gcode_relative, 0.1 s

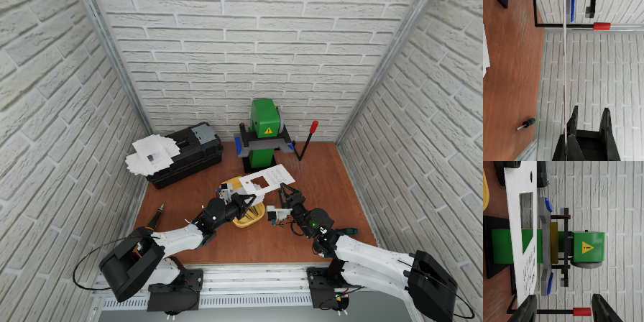R 275 -102 236, 90 44 0, 0 1 100, 47. L 258 10 202, 56 -82 -11, 8 -8 99, 2. Camera -105 83 900, 62 -3 -79, -2 -100 3

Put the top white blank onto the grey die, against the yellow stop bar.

T1 G91 G1 X0.0 Y0.0 Z0.0 A0.0 B0.0 C0.0 S45.7
T2 G91 G1 X0.0 Y0.0 Z0.0 A-0.1 B-0.1 C0.1 S0.0
